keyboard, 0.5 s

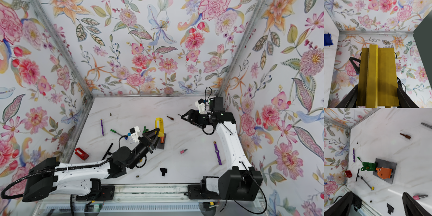R 144 637 438, -64 64 43, 73 68 6, 76. L -20 581 324, 67 -15 73, -12 -99 -10, 52. Camera 901, 0 77 64, 100 0 0

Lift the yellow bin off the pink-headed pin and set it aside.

R> a60 r34 s20 k3 q3 j7 x1 L> a30 r13 s6 k4 l12 x41
